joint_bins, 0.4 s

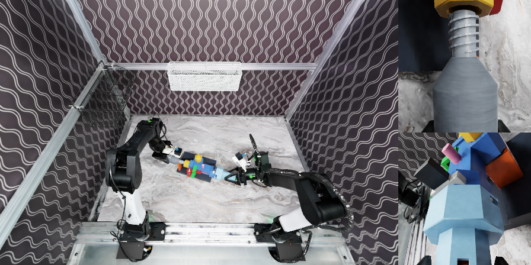R joints 13 89 30 8 -67 -6, 235 -90 102, 2 96 -30, 73 -22 -65, 50. L joints -5 110 87 -71 21 103, 333 215 107, -10 -33 -94, -96 29 0, 43. Camera -104 45 890, 62 1 -79, 1 -100 0

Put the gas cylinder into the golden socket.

128 128 128 128 128 128 141 123 125 124 133 130 123 0
